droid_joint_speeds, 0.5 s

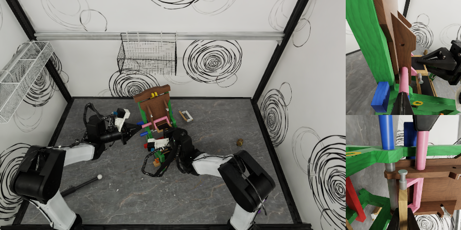R joints 37 100 46 38 10 -87, 405 -30 162, 86 44 -26, 23 11 97, 8. L joints -13 101 47 37 50 -1, 401 90 174, 44 -88 -17, -85 -47 24, 3. Camera -125 -53 897, 64 -1 -77, -1 -100 1

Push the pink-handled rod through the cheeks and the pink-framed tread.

[-0.01, 0.03, -0.03, 0.09, -0.02, -0.01, 1.00, 0.02, 0.00, 0.01, -0.02, 0.03, 0.01, 0.96]
